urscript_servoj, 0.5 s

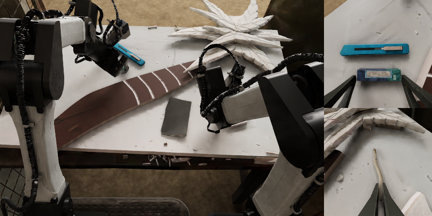R joints 20 98 35 8 32 38, 356 -184 13, 64 -33 -69, -47 -88 -1, 8. L joints -2 123 86 -29 18 35, 488 155 19, 37 -32 -87, -65 -76 0, 94. Camera -117 4 692, 54 0 -84, 2 -100 2
servoj([0.3546, 1.7176, 0.6114, 0.1454, 0.5659, 0.6610]) # right
rq_move(233) # right
servoj([-0.0325, 2.1541, 1.5050, -0.5116, 0.3199, 0.6139]) # left
rq_move(1) # left

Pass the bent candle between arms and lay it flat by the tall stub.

servoj([0.3523, 1.5778, 0.6740, -0.0608, 0.5516, 0.6434]) # right
rq_move(255) # right
servoj([-0.0075, 2.0062, 1.5213, -0.6894, 0.4220, 0.7575]) # left
rq_move(0) # left
